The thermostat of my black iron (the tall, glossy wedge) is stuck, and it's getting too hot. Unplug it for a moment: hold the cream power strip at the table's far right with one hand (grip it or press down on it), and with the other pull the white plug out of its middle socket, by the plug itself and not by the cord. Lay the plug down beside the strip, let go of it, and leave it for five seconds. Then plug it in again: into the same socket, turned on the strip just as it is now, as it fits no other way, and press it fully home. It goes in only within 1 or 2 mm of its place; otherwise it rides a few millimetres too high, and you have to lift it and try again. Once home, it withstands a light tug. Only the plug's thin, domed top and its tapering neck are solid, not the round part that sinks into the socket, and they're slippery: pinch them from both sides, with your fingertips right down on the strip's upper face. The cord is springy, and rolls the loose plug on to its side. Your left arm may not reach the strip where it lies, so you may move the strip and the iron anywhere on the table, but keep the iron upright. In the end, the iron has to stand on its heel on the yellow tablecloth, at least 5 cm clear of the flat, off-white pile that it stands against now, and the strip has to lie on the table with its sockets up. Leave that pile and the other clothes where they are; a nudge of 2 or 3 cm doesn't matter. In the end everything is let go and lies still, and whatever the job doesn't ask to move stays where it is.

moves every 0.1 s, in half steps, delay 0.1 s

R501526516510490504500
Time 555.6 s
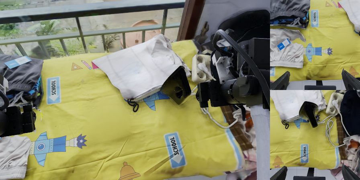C560 R557641327489588546599505515092 L423639306493588548598499518092

R503550531521480508500
R501542518517480507500
R494536513521472510494
R491536527531466511494
R491528517523472510500
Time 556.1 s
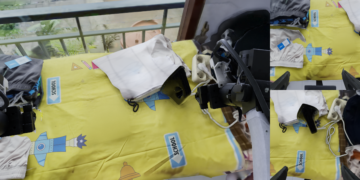C560 R559653335481581555597505525087 L423639306493588548598499518092

R487536516523468510500
R489538529531466511500
R489528516523472510500
R483534515523470510494
R484538532529468511494
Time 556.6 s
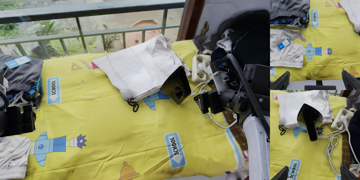C560 R560663340469572562591505540084 L423639306493588548598499518092

R488544524522472512500
R481552525516472513500
R479550529516474511500
R479546525514478511500
R479540517509486508500
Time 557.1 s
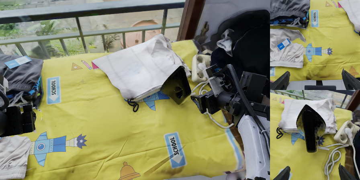C560 R558674347457562566584503553081 L423639306493588548598499518092

R479530515505490507500
R480524513501494506500
R478524512501494506500
R478518510501496506500
R481518507499496506500
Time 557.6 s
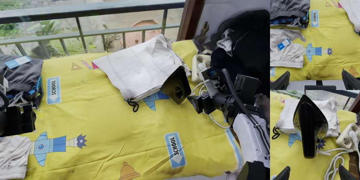C560 R557679350455560566583501556081 L423639306493588548598499518092

R483516507497498506500
R483516507
R484516507
R487514506
R489510502
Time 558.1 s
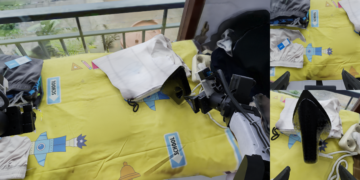C560 R555682352453559566582502557081 L423639306493588548598499518092

R492506501
R494504501
R492504501
R492504501
R494504501
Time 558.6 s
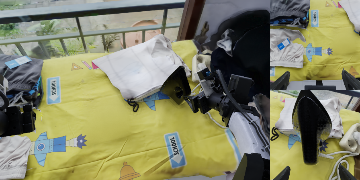C560 R555683352453559566582503557081 L423639306493588548598499518092

hold
hold
hold
hold
R488512512502502500488
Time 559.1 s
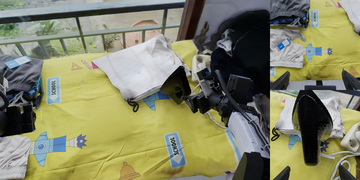C560 R554683352453559565583504556081 L423639306493588548598499518092

R478524523500504500488
R476536522496506501494
R484536520494510501500
R493526515496510499500
R496520513496508499500
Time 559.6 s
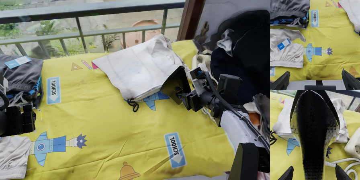C560 R549688357453558567583503556070 L423639306493588548598499518092

R498516514496506499500
R500516514
R500512514
R499506516
R497504518
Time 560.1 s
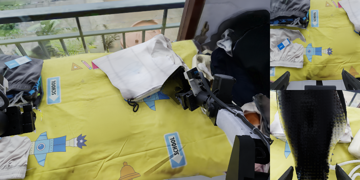C560 R548692359454559566584505554070 L423639306493588548598499518092

R499502516
R502496513502502498460
R506492511503502496460
R506490511505502497460
R503490509502500498463
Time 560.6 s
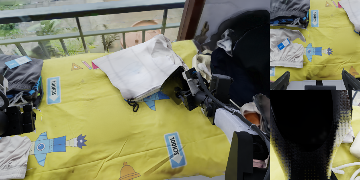C560 R547693360455560566584505554037 L423639306493588548598499518092

R503490509502500498464
R503490509502500498464
R503490509
R503490509
R503490509
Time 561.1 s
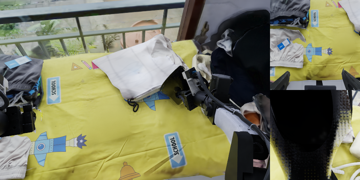C560 R547693360455560566584505554037 L423639306493588548598499518092

R503490509
R503490507
R503492507
R503492505
R503492505
R503492505
R501492504
R501492504
R501492504
R501492504
R501492504
R501492504
R501494504
R500492502
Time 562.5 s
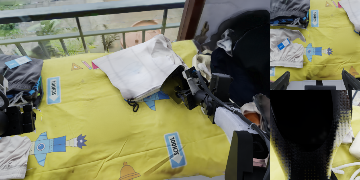C560 R547693360455560566584505553037 L423639306493588548598499518092

R498494502
R498494502
R498494502
R500494502
R500494502
R498494502
R498494500
R498494500
R498494500
R512490476
R529486450
R528484444
R510484429504500501490
R481484422506498503490
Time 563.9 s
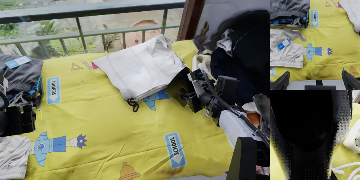C560 R553692355459562567586502550037 L423639306493588548598499518092

R450490416503500507490
R434494424501504506490
R433502440499504508490
R435506440496508510490
R439508441497516508490
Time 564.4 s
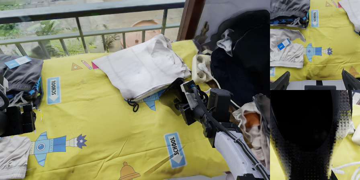C560 R542689343459560569586500551037 L423639306493588548598499518092

R447508444497516506490
R448508446497518506490
R452508449497522506490
R462510453497522504490
R462510453497524504490
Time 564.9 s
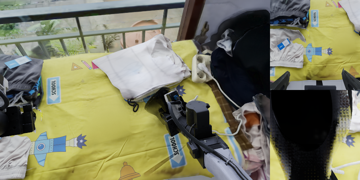C560 R527689333460559570587501549037 L423639306493588548598499518092

R463512453498528502490
R471514456498528502490
R473514457498530502490
R475512457500534500490
R482508464502532500490
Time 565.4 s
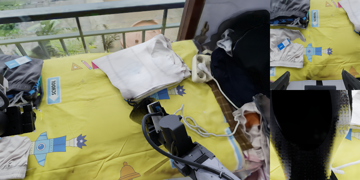C560 R513690322463562569589502547037 L423639306493588548598499518092

R479502470504534503490
R476500474506538501490
R477498478506536499490
R474486485510536502490
R478486488510536502490
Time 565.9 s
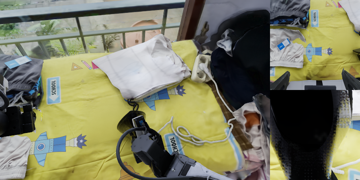C560 R502692312467564570591502541038 L423639306493588548598499518092

R479484492512534502490
R492486501514532502490
R498488512514530502490
R501488518514526500490
R500488522514524498490
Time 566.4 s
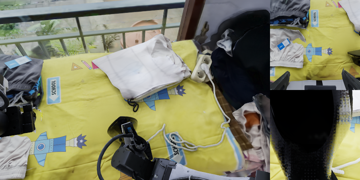C560 R494692308471564571594504535038 L423639306493588548598499518092

R503488519515522496490
R505488519515520496490
R509492520517518495490
R512498522517518495490
R512502522515518495490
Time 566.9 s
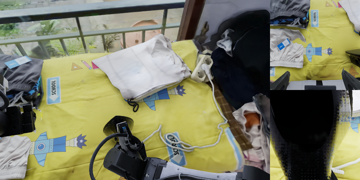C560 R490692308471564572594505533038 L423639306493588548598499518092

R515502521513516494490
R519500518513516494490
R522500516511516494490
R522500514511516494490
R522500514511516494490
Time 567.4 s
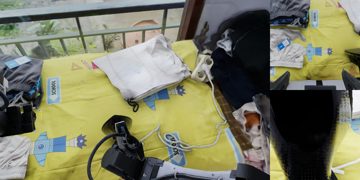C560 R489693309472563573594505533038 L423639306493588548598499518092

R524500514511514494490
R524500514511514494490
R524500514511512494490
R522498512509510493490
R521498510507508493490
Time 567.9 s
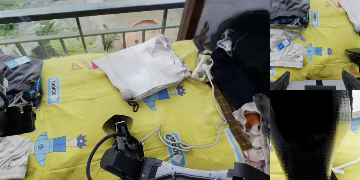C560 R490693310475561575596504529038 L423639306493588547598499518092

R517498507507506495490
R511500504505504497490
R508500501
R506504499
R504504499
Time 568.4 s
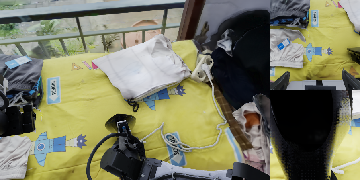C560 R491692311478559578596501526038 L423639306493588547598499518092

hold
hold
hold
hold
R498498500500500500537
R498498500500500500537
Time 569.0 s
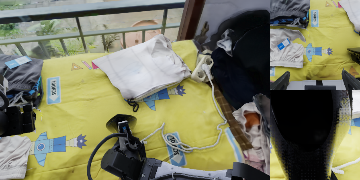C560 R492692311479558578597500526043 L423639306493588547598499518092

R498502498498498500530
R494514489492494499500
R492518488490492498500
R492516488490492498500
R494516489490492498500
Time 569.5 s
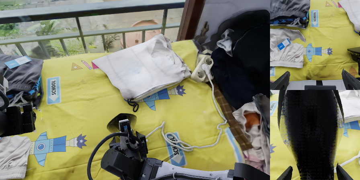C560 R492691312480556580597501524073 L423639306493588547598499518092

R495512491492494497500
R497508495
R498504498
hold
hold
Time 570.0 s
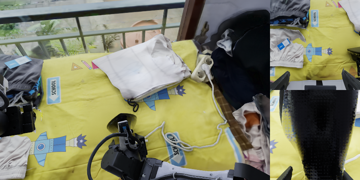C560 R492692311478559577596501527073 L423639306493588547598499518092

hold
R510476467
R520450432
R537432437501506508500
R551426466501516518500
R540452491501518518500
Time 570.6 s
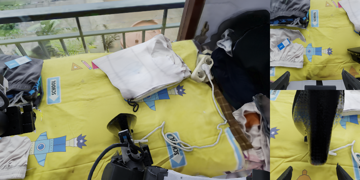C560 R498686300481564574595495529073 L423639306493588547598499518092

R545476510498518514500
R561490523493516507500
R578496528487516504500
R586506531484514499500
R586522529479510494500
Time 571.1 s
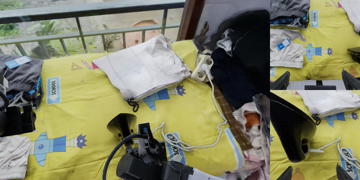C560 R508680304484565574598503518073 L423639306493588547598499518092

R581530526479506490500
R572530531479506492500
R567532538479508494500
R560530539481510495500
R549526547482510497500
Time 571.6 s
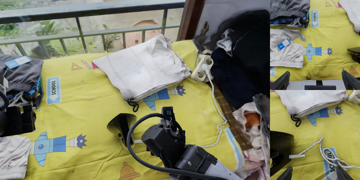C560 R525682314495574567600503504073 L423639306493588547598499518092

R541522558482512501500
R535514565485514504500
R533510569487514504500
R532510571487516504500
R534510573487516504500
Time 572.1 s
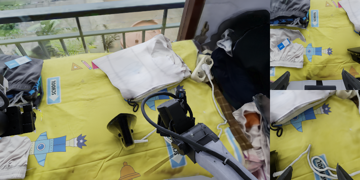C560 R535685328505581558599503488073 L423639306493588547598499518092

R536508575489518506500
R538508576489520506500
R538508576489520506500
R538510574489520506500
R540514572487522504500
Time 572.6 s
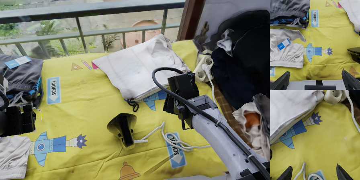C560 R543686345511586550596504472073 L423639306493588547598499518092

R541514570487522504500
R542514572487524506500
R544514573489528506500
R543514568491526507500
R531514546493520505500
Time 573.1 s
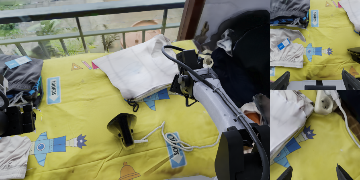C560 R551687359516590541592502460073 L423639306493588547598499518092

R526512537493518505500
R522512534493518505500
R524512537495518505500
R523516528495516503500
R521516522495514503500
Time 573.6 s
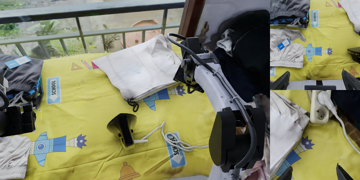C560 R555688368519592536587501451073 L423639306493588547598499518092

R519514520495512503500
R519514518495512503500
R518516515495510503500
R516516515495510503500
R516516513495510503500
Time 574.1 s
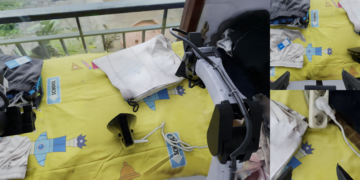C560 R557688372519592533585501448073 L423639306493588547598499518092

R513516508496510501500
R511516504496508501500
R510516502498506502500
R510514500498506502500
R510516500498506502500
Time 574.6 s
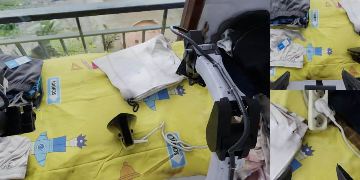C560 R558688373520593532584501446073 L423639306493588547598499518092

R510516500498506502500
R508514499
R504512499
R500506500
R500504500
R500504498
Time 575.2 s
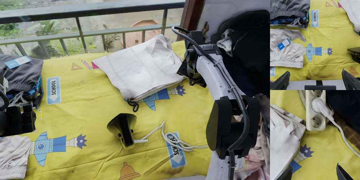C560 R559689373520593531583501444073 L423639306493588547598499518092

R500504498
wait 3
R500504498
R500504498
R500504498
R500504498
R515520517501500504500
R530534538505500507500
R531536534501498506500
R530536536501494508500
R526528549507492509500
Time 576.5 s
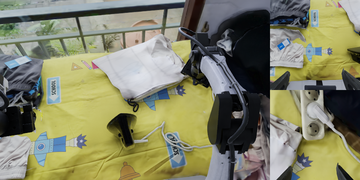C560 R564697378517594531581505441073 L423639306493588547598499518092

R520512548511492508500
R515512543509492506500
R509508540507492505500
R504504535508494503500
R505506529506494501500
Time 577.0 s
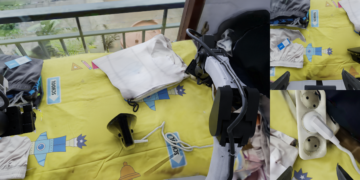C560 R569705384512593533581510442073 L423639306493588547598499518092

R501504529506494501500
R501504527506494499500
R500500522506496499500
R501496520504496499500
R501496520504496499500
